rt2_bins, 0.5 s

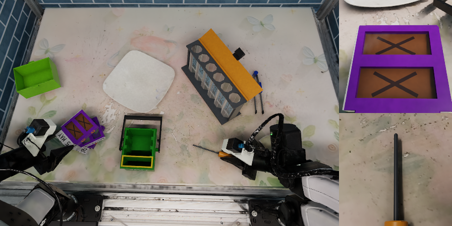R 159 -153 15, 24 75 -61, 95 -30 0, 16. L 175 327 85, 59 -52 -61, -67 -74 -1, 60. Camera 14 -2 709, 38 3 -93, 3 -100 -3

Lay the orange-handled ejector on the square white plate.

0 125 127 149 127 132 128 255 128 128 128 128 128 128 202
